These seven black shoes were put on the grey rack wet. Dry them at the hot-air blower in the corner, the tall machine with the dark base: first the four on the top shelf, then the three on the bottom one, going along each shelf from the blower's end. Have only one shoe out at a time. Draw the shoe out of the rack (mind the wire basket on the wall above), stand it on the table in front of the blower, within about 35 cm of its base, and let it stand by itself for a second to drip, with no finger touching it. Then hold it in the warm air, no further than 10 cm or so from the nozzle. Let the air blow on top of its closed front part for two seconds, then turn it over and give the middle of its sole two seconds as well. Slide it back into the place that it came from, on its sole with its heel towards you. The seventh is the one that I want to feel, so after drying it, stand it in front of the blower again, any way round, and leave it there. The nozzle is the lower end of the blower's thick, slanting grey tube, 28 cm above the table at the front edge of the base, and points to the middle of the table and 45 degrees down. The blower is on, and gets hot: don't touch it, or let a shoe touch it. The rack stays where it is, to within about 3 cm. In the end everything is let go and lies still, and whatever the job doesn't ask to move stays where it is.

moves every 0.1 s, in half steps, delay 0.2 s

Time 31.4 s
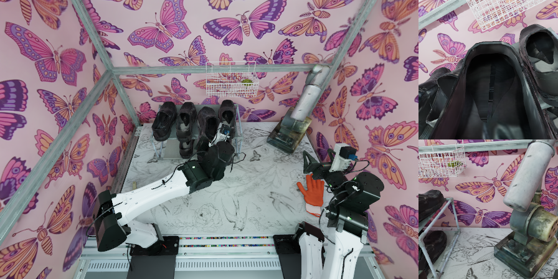C550 R596631344488504599599503512092 L502630361495516599591542497069

L612474469517546448490
L620510483510550460490
L628530486503554465490
L627544488499554465490
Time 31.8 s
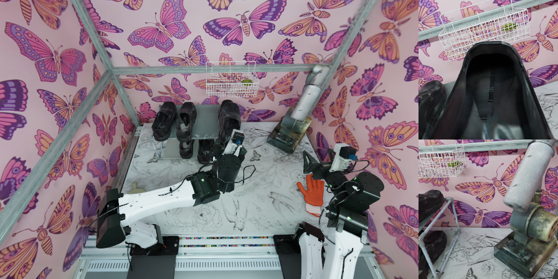C550 R596631344488504599599503512092 L519627354516505599596524484069

L625548489496554464490
L619554494493552461490
L615556499490550460490
L606560505487544459490
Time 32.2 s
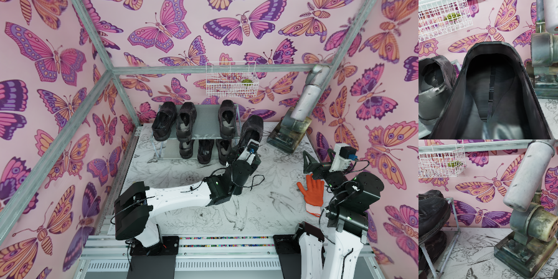C550 R596631344488504599599503512092 L539643354539511591589520459069

L598560511485540459490
L586554512487532458490
L577542512491528458490
L563518512497520457490
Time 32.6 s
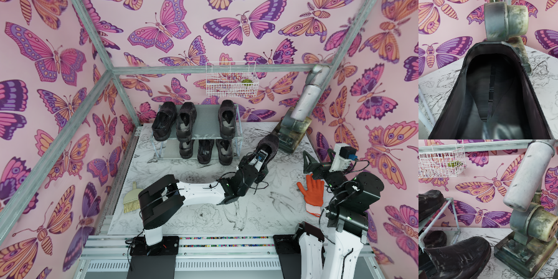C550 R596631344488504599599503512092 L554668356557523579579511440069

L555498514501516455490
L546478513507510455490
L540468514510506455490
L531454514513502458490
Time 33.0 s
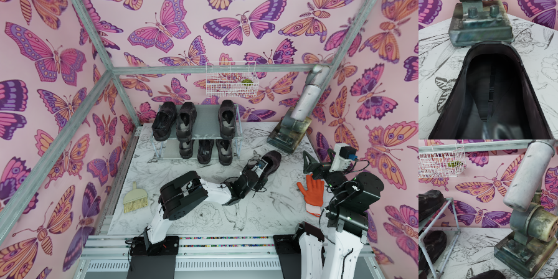C550 R596631344488504599599503512092 L561692357564532570573504432069

L523456511512500465490
L517464507509500473490
L512474506506500480490
L504506498498500492490
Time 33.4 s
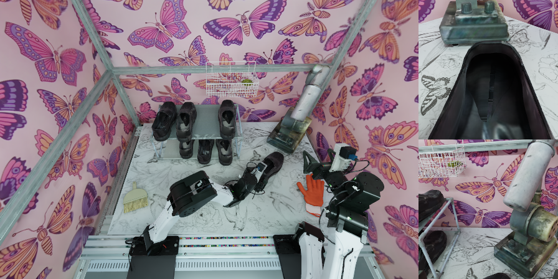C550 R596631344488504599599503512092 L564697358567527569572500431069

L495538494492500506490
L492552488490500511490
L490566483488502517490
L490566483488502517490
